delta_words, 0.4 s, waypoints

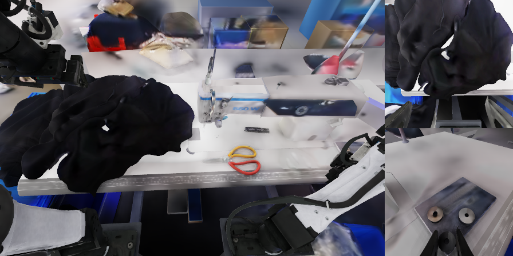R 558 543 335, 61 39 69, 75 0 -66, 20. L -288 255 343, -3 89 45, 100 1 4, 92. Camera 565, 1 76 65, 100 -2 0

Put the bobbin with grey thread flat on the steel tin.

R right 9 down 1 away 2 tipaway 1 cw 1 close 5 L right 0
